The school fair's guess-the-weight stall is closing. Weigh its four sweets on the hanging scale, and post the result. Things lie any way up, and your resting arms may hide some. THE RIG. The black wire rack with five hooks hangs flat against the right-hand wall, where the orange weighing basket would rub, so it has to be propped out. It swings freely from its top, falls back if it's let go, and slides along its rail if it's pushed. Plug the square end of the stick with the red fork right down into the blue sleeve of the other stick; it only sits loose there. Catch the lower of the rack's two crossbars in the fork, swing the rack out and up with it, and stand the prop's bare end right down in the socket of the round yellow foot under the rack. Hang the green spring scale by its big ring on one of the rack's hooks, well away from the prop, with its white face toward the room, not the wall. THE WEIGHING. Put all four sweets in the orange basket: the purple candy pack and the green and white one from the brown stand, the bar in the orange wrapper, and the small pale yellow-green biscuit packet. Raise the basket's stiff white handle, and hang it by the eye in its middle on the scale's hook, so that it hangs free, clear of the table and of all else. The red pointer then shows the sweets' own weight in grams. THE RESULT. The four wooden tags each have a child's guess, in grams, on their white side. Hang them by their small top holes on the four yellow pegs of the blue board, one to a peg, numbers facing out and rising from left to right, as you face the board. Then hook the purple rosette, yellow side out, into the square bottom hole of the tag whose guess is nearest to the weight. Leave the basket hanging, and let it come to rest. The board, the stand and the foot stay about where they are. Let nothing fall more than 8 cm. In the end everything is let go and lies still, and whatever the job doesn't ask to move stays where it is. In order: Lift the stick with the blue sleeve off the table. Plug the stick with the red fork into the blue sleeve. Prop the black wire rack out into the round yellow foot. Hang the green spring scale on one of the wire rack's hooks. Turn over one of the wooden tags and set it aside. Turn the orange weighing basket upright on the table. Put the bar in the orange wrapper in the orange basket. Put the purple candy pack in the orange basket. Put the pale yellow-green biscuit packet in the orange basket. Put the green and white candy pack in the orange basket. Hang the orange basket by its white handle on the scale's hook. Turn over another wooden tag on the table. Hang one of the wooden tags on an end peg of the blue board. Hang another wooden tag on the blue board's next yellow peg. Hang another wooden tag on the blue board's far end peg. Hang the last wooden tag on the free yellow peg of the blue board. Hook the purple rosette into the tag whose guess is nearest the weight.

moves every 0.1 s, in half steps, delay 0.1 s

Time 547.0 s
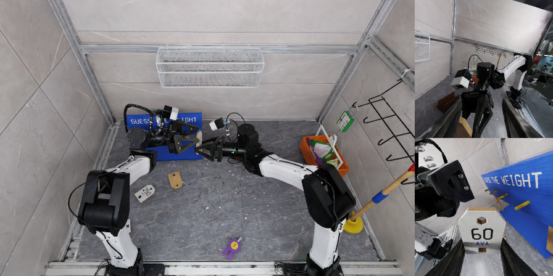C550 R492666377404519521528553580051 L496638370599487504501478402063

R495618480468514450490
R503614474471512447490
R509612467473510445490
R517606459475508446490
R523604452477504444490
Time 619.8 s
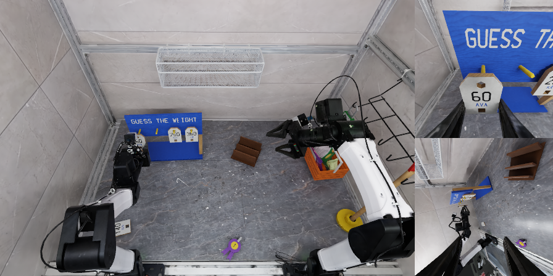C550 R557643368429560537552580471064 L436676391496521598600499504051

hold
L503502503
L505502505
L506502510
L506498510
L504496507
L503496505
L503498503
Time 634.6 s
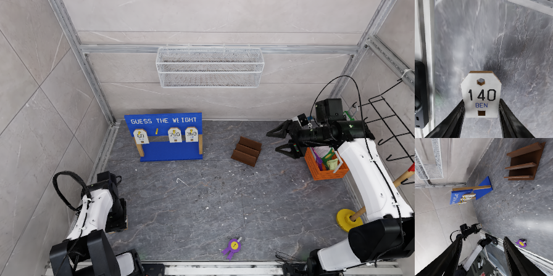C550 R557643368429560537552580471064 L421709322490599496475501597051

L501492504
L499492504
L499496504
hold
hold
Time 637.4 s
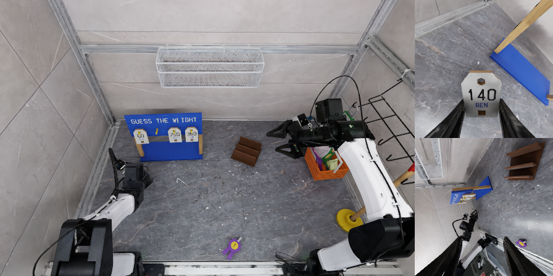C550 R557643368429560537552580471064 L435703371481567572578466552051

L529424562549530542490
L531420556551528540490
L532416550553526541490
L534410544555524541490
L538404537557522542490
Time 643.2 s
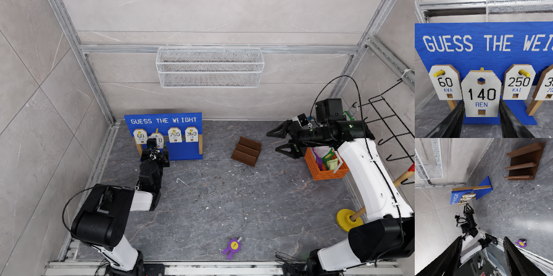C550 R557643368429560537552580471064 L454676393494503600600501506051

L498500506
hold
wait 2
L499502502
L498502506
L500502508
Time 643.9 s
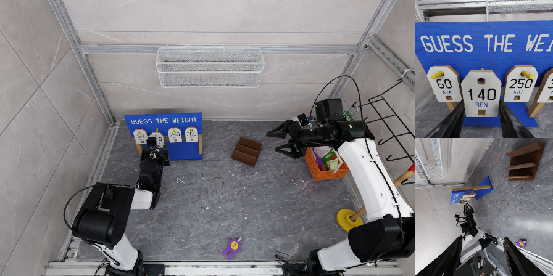C550 R557643368429560537552580471064 L453676394494503600600501505051

L500500508
L500500508
L500500508
L498500506
hold
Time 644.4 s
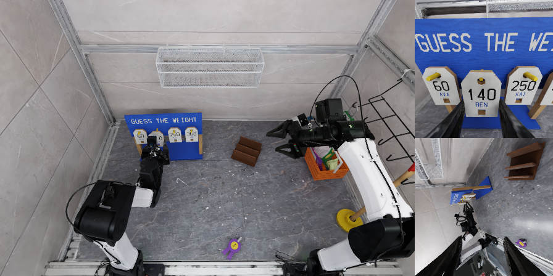C550 R557643368429560537552580471064 L454676396495503600600501505051

hold
hold
R482514491492500500507
R463530482482498497507
R446548469472500495500
R443560464467502491500
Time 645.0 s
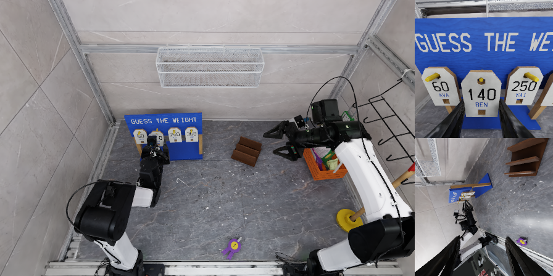C550 R551646365428562532553578469070 L453676396495503600600501505051

R453564467465506491500
R458564464466510489500
R460566463464510486500
R459568460465510484500
R460566456468510481500 L499500504
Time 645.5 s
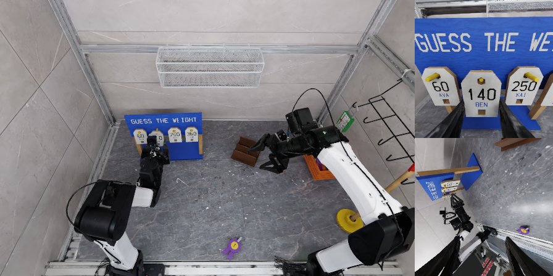C550 R540656356432571518558567454070 L453676396495503600600501505051

R463570453466512479500 L500502508
R466574450467512477500 L499502510
R470574449467514475500 L501504513
R475576446470514473500 L501502511
R477576444470514471500 L501502513
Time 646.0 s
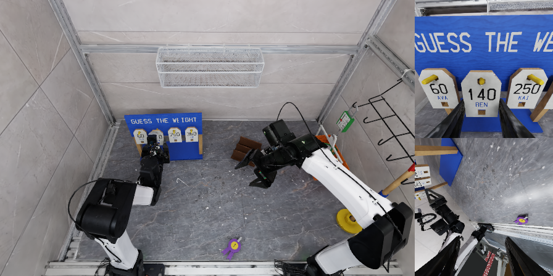C550 R531667344441580505565551444070 L453676398494503600600501506051

R482576442473514470500 L501502511
R485574440475516469500 L501502513
R489574439478516467500 L501504511
R494574436481516464500 L502504509500502500514
R498572437485516463500 L501502504500500500511
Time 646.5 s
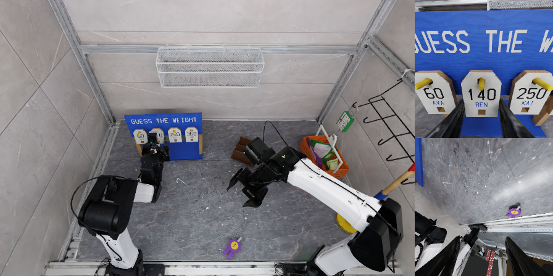C550 R526678330455589495570532436070 L453677400494503600600501506051

R502572436485516463500 L501502502500500500510
R509572436490516460500
R514572438492518459500
R519570435494516459500
R524572440498518460500 L505500483
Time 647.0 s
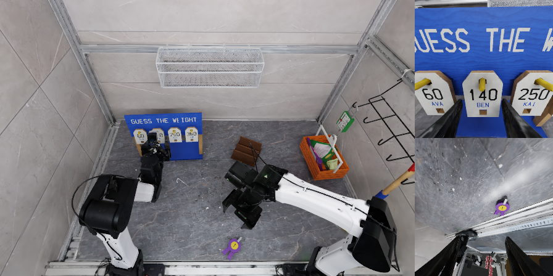C550 R524689314472596490573514433070 L453677401494503600600501506062

R528570448502516461500 L506498469
R530564458505516464500 L507498458
R527554470506514470500 L506496454
R523550485506514477500 L505488456
R519546497505512483500 L501488457
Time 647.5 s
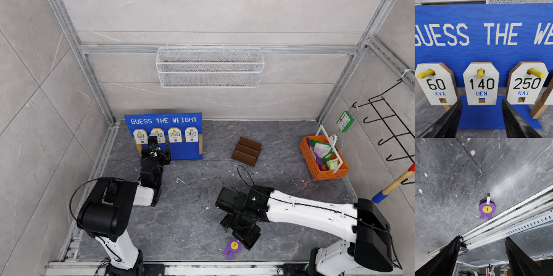C550 R526698305486599492572504431070 L454678396495504600600501505062

R518544503502510484500 L501492459
R518540503502508486500 L500492463
R516536502501506488500 L501492465501500498500
R519534499501504488500 L500494467
R517534498501504488500 L500496467
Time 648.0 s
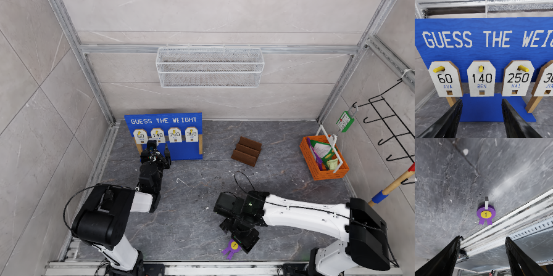C550 R526703305487599493570504429070 L454677391495503600600501505062

R517534498502502486500 L502500468
R519530499502502486500 L501504473
R521524499502504486500 L499504479
R521520499501504488500 L498504485
R521518499501504488500 L498504485
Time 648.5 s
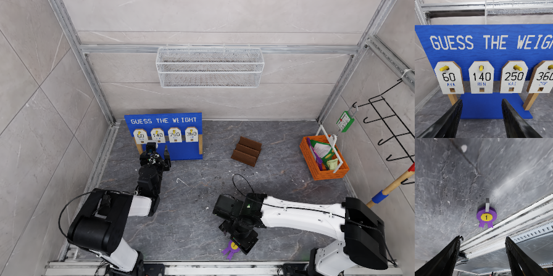C550 R525706305487599493570504429070 L454676389496503600600501504062

R523518500502502486500 L500504485
R523516498502502486500 L498506485
R521514497499502487500 L499506487
R517510498500502492500 L500506494
R511506499500502494500 L501506498
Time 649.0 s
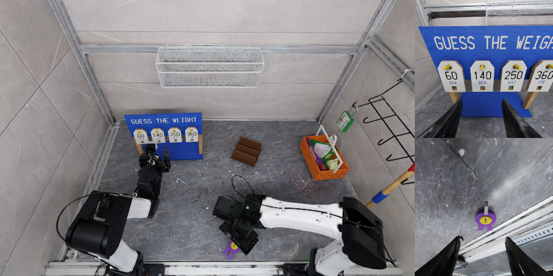C550 R527707305490599494570502428070 L454676387495503600600501505062

R509502498 L500506500
L500504500
hold
hold
hold
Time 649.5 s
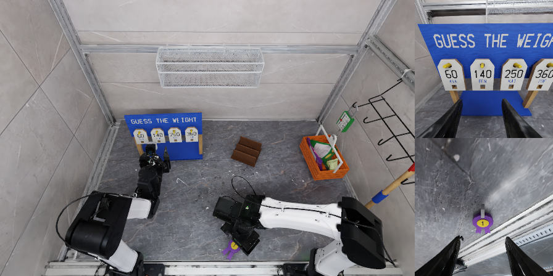C550 R528708305492600494569501428070 L454677387495504600600501505062

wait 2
R498518501
R498532501498502501500
R498536501
R491536502
R487528503500502506500
R485526502500502506500
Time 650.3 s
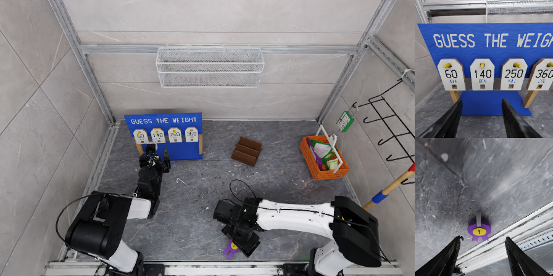C550 R529714304494600493569499428070 L454676387495504600600501505062

R487518501500500506500
R485516500500500506500
R487516501
R488520499
R490522499
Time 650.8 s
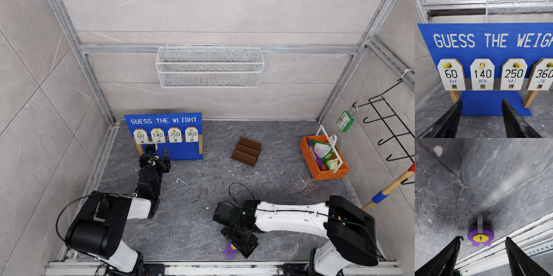C550 R529717304493600494569500428070 L454676387495504600600501505062

R490518499
R490512499
R490506499
R492504500
R494504500
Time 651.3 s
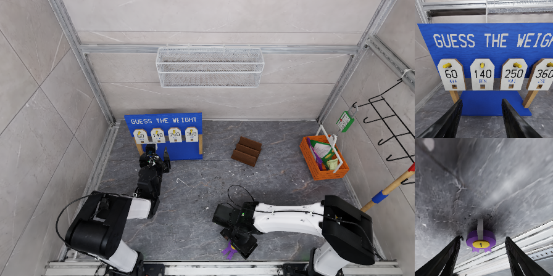C550 R528719304493600494569501428070 L454676387495504600600501505062

R494504498
R496504499
R496502499
hold
R498500499498500501460
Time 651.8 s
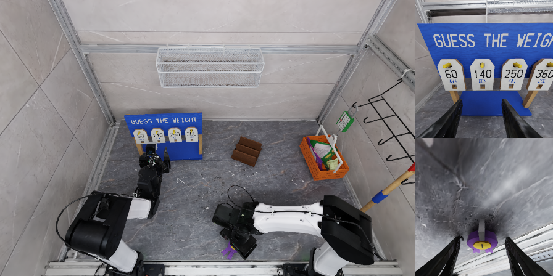C550 R527719304492599494569501428070 L454676387495504600600501505062

R500500500498500499460
R500500500500500500460
R500498500500500500460
R500498500500500500460
R500498500500500500460
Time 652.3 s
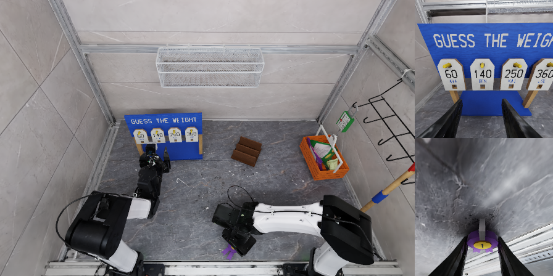C550 R527719304492599493569501428045 L454676387495504600600501505062

R502478501
R502456501
R502428501
R497404503
R498418501
R504448499
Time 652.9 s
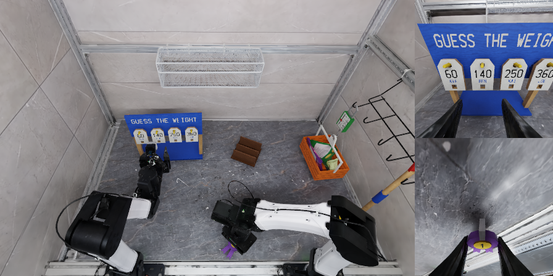C550 R526710304491599494569502427045 L454676387495504600600501505062

R511478497
R509486498
R504486501
R499486502
R499486502
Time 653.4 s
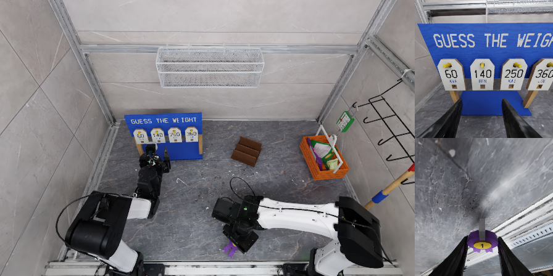C550 R528709304493599492569499427045 L454676387495504600600501505062

R495486503
R495488503
R495494503
hold
hold
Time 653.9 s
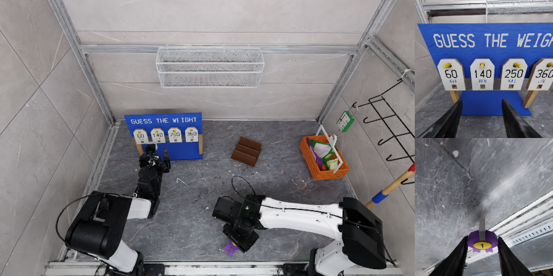C550 R527707304492599493569501428045 L454676387495504600600501505062

hold
R487502517508494502490
R472502534515488504490
R452502556525480509490
R440508569533474509490
R448514563530476506490
R445514568532476504490
R439510575536474505490
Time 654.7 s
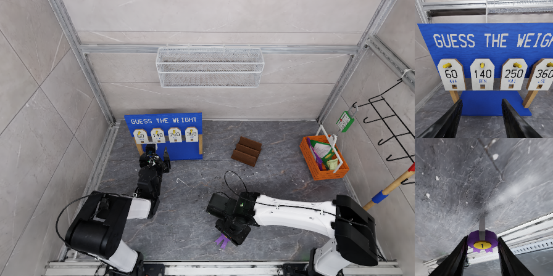C550 R519706312487599505577514438045 L454676387495504600600501505062

R444508570534476505490
R441506575536476505490
R438504579540476504490
R441504573536478503490
R438500577540478504490
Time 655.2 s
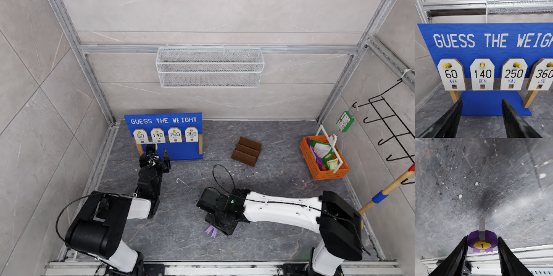C550 R509706323481596520584526453045 L454676387495504600600501505062

R435498580543476503490
R441496575539480502490
R437494581543480501490
R436492586545480502490
R442492578541484501490
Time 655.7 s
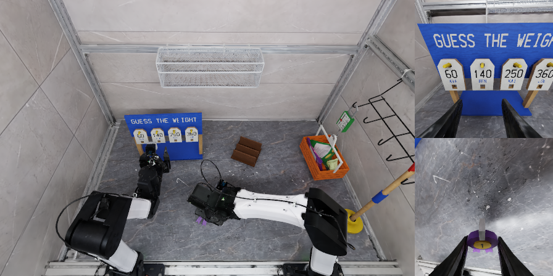C550 R499705333477591536589534471045 L454676387495504600600501505062

R439488581546484500490
R436484586548484498490
R442484578544488499490
R441482582548488498490
R442478586550488497490
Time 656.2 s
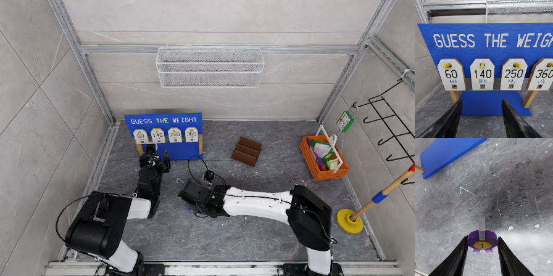C550 R490703344474582551592537488045 L454676387495504600600501505062

R449480575544492497490
R446476581549492496490 L474496504504498501500
R444470587553494495490 L446494508506496502500
R453474575546496498490 L450494508506496502500
R458474572545498495490 L442494507506498502500
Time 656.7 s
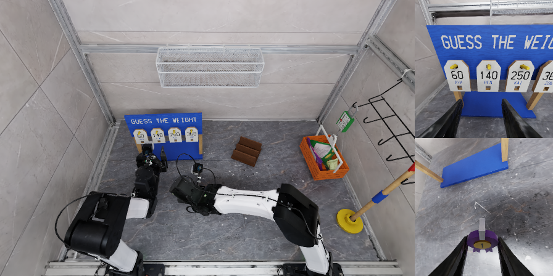C550 R481701356472570566594534504045 L447675388490502600600500510062

R463472569545500495490 L443496506507500504500
R458468572547502496490 L432496507507500504500
R460468572547504494490 L423498502507500506500
R467468572548506492490 L428498498506502508500
R470468567546508491490 L435498497506504508500
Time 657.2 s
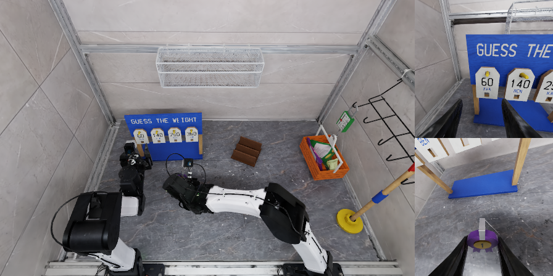C550 R475698365474556579596525513045 L431673388486496599599500514062

R473464571551512489490 L438500492506504510500
R474462574555514486490 L439500490506504510500
R481462573556520484490 L463502492504506509500
R488464569557524482490 L488504499502508507500
R496466569547524486490 L510508503499508504500
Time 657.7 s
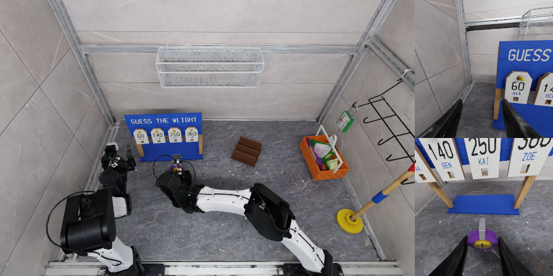C550 R469695376483536592599509515045 L418671385483492598599502517062

R504468563540524490490 L511512505499508504500
R509472552530520496490 L507512504497504503500
R509476546523516500490 L505514503
R505484536515510504490 L503512503
R500490531511508507490 L502508501
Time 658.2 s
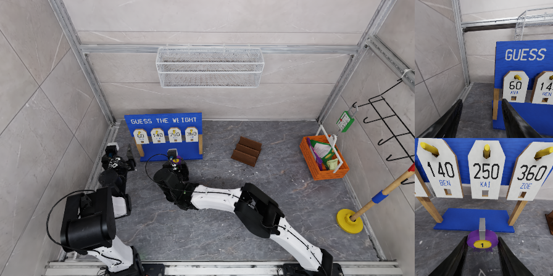C550 R469692385492523597600499508045 L419672386486492599599503514062

R501496529509506506490 L502504501
R499500529509506506490
R501504527507504506490
R499506527507504506490
R499506520507504506490
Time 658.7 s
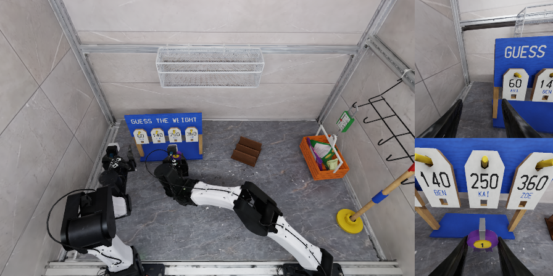C550 R470691389494522597600499506045 L419672386486492599599504514062

R496506515506502508490
R496508509505502505490
R494506507504502507490
R494506507504502507490
R496508507505502505490
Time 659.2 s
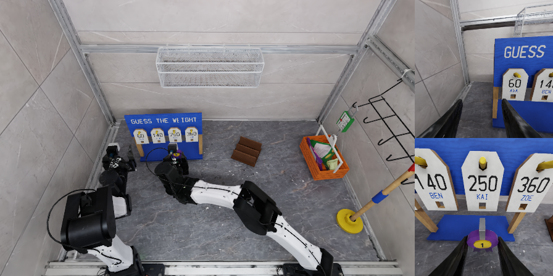C550 R470690390494521598600499506045 L419672386487492599599504514062

R497510505505502505490
R499504504505502505490
R501494504505502505490
R501488502503502505490
R503490503
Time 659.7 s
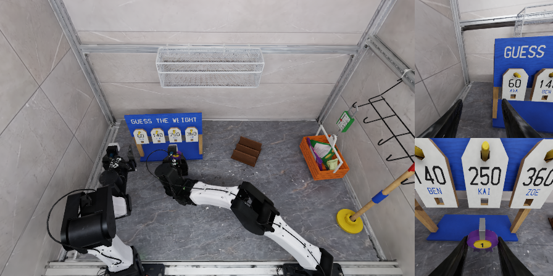C550 R469692391494519598600501506045 L419672386487492599599504514062

R504494501
R502494501
R502494501
R500494500
R500496500
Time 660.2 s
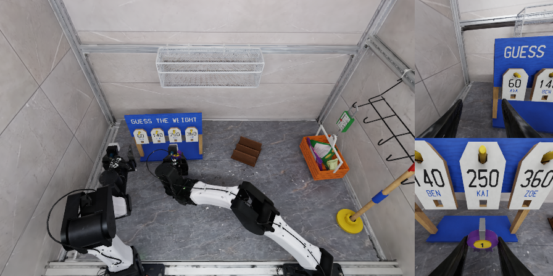C550 R469692391495519598600501505045 L419672386487492599599504514062

R500496500
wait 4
R500496506
R499494512
R500494516
R499500518
R497512518
R496520515498496493490
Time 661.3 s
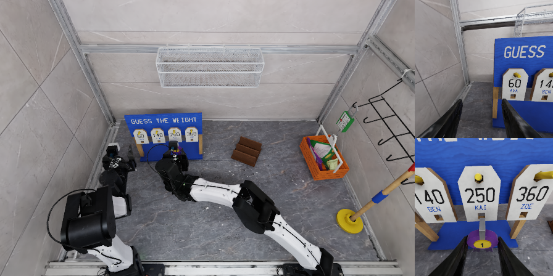C550 R470686394496517598600505503045 L419672386487492599599504514062

R493528511496496493490
R492536506496494491490
R489538501494494490490
R490536499496494491490
R490534499496494493490
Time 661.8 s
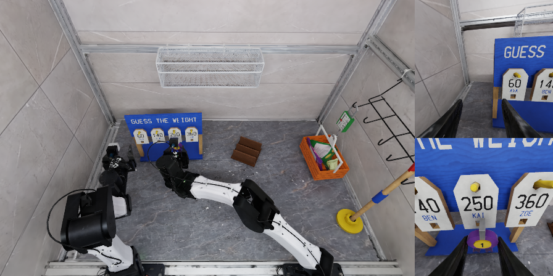C550 R470686396497517599600504503045 L419672386487492599599504514062

R490532497496494493490
R492528498495494495490
R494518498497496497490
R496508499
R498504499
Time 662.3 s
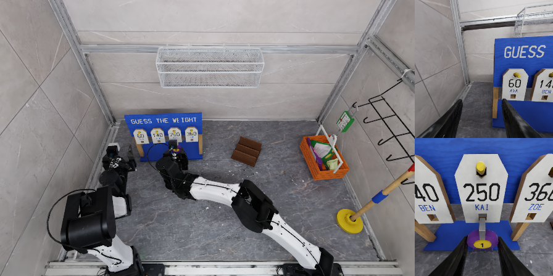C550 R469689396494519598600502505045 L419672386487492599599504514062

hold
hold
hold
hold
hold
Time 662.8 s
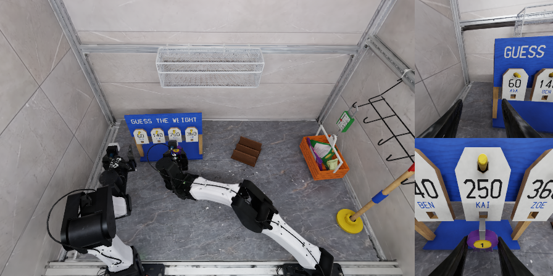C550 R469690396494519598600501505045 L419672386487492599599504514062

hold
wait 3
R501500504
R501500511
R501500513
R502500517
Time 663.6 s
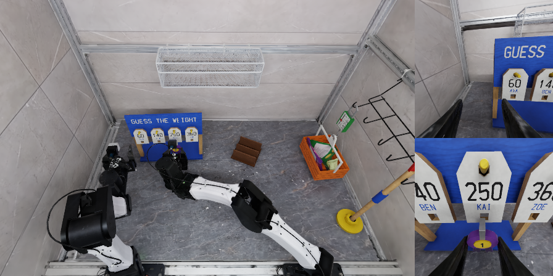C550 R468690397494519598600502505045 L419672386487492599599504514062

R503502519
R501502519
R501502513
R500504506
hold
